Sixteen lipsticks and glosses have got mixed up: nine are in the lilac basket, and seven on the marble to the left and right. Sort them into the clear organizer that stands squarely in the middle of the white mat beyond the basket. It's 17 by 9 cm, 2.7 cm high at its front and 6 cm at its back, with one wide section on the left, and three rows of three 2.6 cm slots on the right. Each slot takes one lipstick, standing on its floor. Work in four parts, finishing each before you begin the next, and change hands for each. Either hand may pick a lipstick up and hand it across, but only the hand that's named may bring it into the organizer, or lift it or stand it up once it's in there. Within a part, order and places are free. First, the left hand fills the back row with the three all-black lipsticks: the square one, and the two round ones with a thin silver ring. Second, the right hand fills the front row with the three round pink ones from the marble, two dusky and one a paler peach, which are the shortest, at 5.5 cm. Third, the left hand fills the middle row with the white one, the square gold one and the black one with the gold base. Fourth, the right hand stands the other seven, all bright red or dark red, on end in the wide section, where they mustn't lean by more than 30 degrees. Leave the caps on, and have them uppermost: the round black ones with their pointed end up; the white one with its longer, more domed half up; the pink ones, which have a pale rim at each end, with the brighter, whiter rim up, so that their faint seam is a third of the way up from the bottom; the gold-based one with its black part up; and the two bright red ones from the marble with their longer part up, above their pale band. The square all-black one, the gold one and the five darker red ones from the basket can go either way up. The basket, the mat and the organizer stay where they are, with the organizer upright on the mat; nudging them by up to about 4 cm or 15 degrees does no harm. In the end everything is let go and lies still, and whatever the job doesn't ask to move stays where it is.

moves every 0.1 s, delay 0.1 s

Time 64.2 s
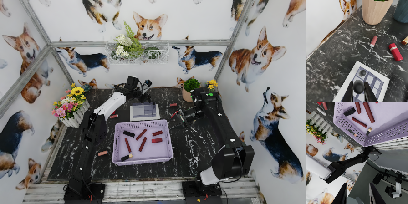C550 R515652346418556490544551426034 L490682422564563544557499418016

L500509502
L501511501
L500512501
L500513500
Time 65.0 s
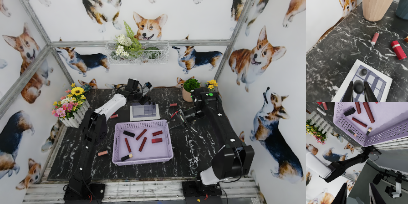C550 R515652346418556490544551426034 L490687422564563544557500418016

L501514500
L500515500
L500515500
L500514501
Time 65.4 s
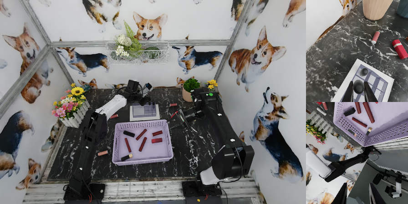C550 R515652346418556490544551426034 L490689422564563544557500418016

L501514501
L501515500
L500514500
L500515500
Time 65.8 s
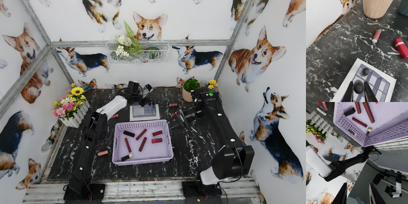C550 R515652346418556490544551426034 L490692422564563544557500418016

L501514500
L500514500
L500515500
L500515500
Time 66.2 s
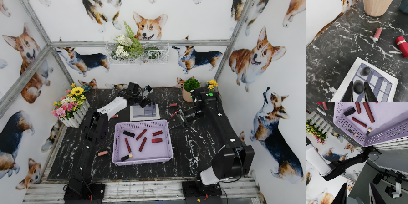C550 R515652346418556490544551426034 L490694422564563544557500418016

L500515499
L500514499
L501512499
L501511500
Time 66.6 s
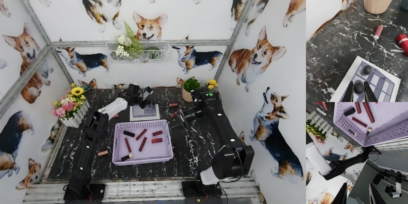C550 R515652346418556490544551426034 L490697422564563544557500418016

L501510500
L500510499
L500510498
L500509498
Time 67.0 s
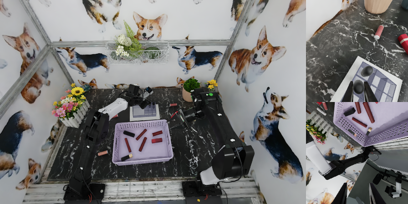C550 R515652346418556490544551426034 L490698423564563545557500418016

L500508498
L500507499
L500507499
L500505499
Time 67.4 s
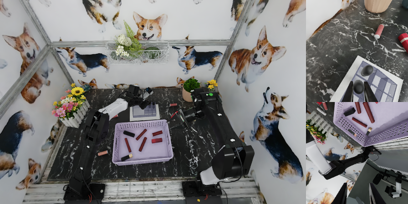C550 R515652346418556490544551426034 L490699422564563545557500418016

L500504499
L501502499
hold
hold
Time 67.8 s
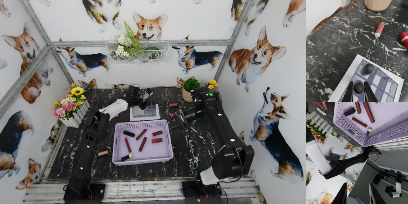C550 R515652346418556490544551426034 L490700422564563544558499418016

hold
hold
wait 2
L499499501501500500514
L499499501501500500514
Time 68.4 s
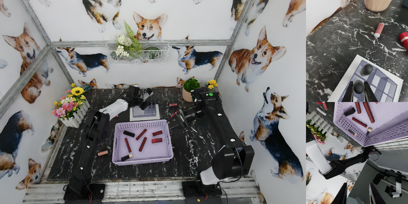C550 R515652346418556490544551426034 L490700422564563544558499418018

L499499500500500500510
L499501500
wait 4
L499499499
L499497499
L499494499
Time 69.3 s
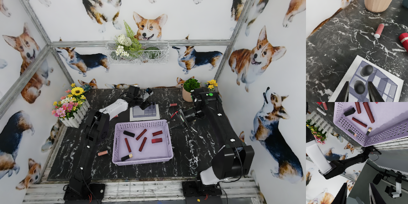C550 R515652346418556490544551426034 L490700422564563545558499418029

L500490500
L500484500
L500478501
L500469502
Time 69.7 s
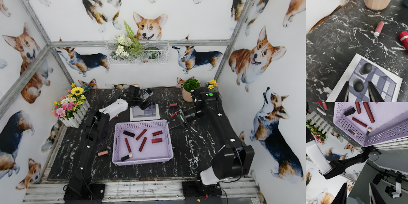C550 R515652346418556490544551426034 L490700421563564543558498418029

L500462502
L497453495503505505500
L494448487503509512500
L488453473502513518500
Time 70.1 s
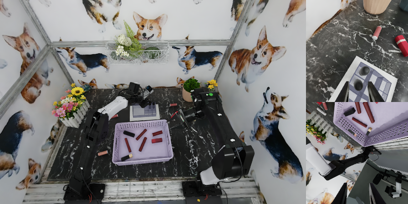C550 R515652346418556490544551426034 L490693422563565542556499417029

L481464462501515522500
L476482450498515525500
L474485446499516526500
L474482448501516525500
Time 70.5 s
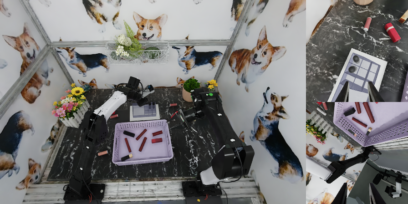C550 R515652346418556490544551426034 L487687413555577533544507410029

L473482448503516524500
L472488449502516524500
L471494450502516525500
L472497453502516525500
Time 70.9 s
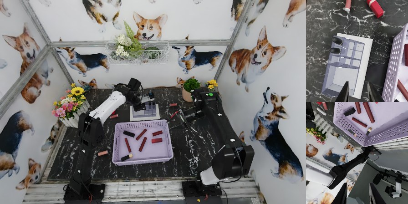C550 R515652346418556490544551426034 L481685398541588525526514405029

L471499453502516525500
L471500454503516524500
L471500455503516524500
L472501458503516523500
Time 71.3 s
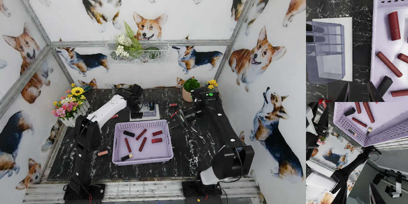C550 R515652346418556490544551426034 L475689384523596518507517402029

L473503461504516523500
L474508464503515523500
L475508469503514521500
L479504478503511517500
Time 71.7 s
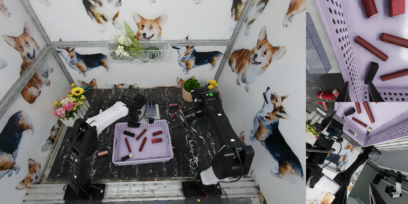C550 R515652346418556490544551426034 L470695371505599515487515402029

L482503485504509514500
L485500490504508511500
L488499492504507510500
L490497493504506508500
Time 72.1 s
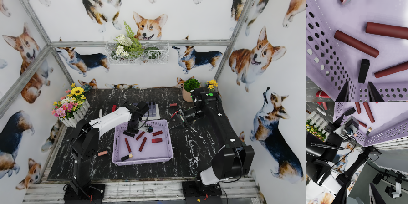C550 R515652346418556490544551426034 L467701366493599515476513404029

L491494495504504506500
L492495496503504506500
L493495497503504505500
L493497497502504506500
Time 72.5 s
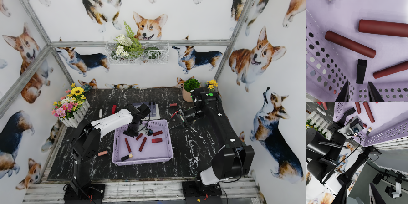C550 R515652346418556490544551426034 L466703365489598516471513405029

L492500496501504506500
L492500496501503506500
L492500496501503505500
L493499496500502505500
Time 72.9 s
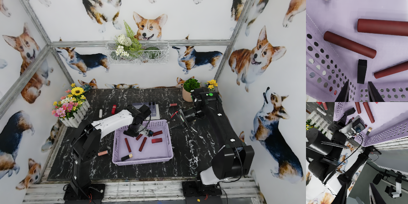C550 R515652346418556490544551426034 L466704365487597518469513406029

L493498497500502504500
L493497497500501504500
L493497497500501504500
L494497497500501503500
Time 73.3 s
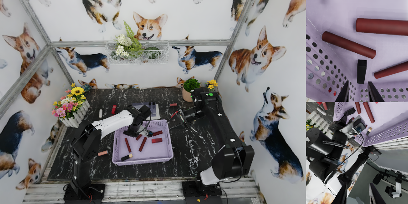C550 R515652346418556490544551426034 L466704364486597519468513406029

L494497497500501503500
L495497496
L496498496
L497498497
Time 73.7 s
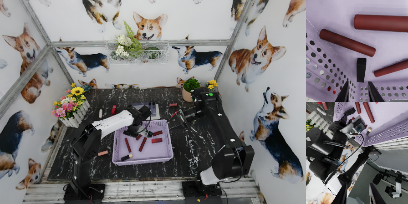C550 R515652346418556490544551426034 L465704364484597519467513407029

L499497499
L500496500
L501496501
L501496501
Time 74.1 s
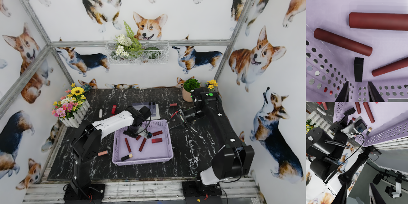C550 R515652346418556490544551426034 L464704363483597518466511407029

L501497501
L501498501
hold
hold
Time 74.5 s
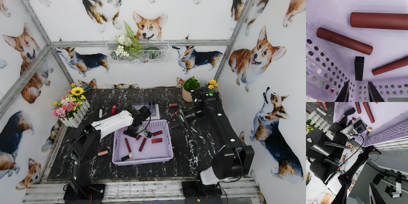C550 R515652346418556490544551426034 L464703364483597519466512407029

hold
L499504502
L497508503500499500500
L497514503
L497519504
L498522505
L499523506
